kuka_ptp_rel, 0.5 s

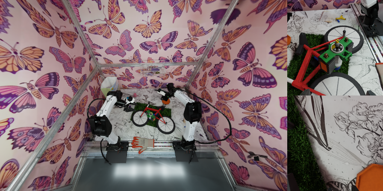R joints 13 117 99 -50 -20 -40, 458 -151 132, 29 42 -86, 83 -55 1, 19. L joints -5 94 86 -90 65 98, 257 134 272, -12 -91 -41, -99 13 0, 59. Camera -116 49 883, 64 1 -77, 0 -100 -2

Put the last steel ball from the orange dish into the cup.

R: PTP_REL {A1 -4.51, A2 7.80, A3 6.36, A4 -0.94, A5 1.56, A6 -0.98}
R: GRIP(20.0)
L: GRIP(59.4)
